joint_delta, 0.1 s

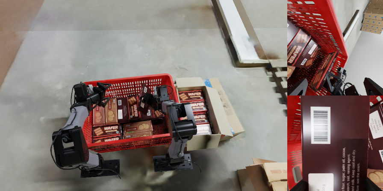R joints 4 104 45 5 -33 40, 381 -75 339, 46 59 -67, -23 -65 -73, 77. L joints 8 89 51 -5 43 -67, 402 140 457, 62 -60 -51, 46 -24 85, 92. Camera -86 -44 1294, 47 -2 -88, -7 -100 -1

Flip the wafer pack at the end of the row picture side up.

R505500560559304764494 L476585402861634180500
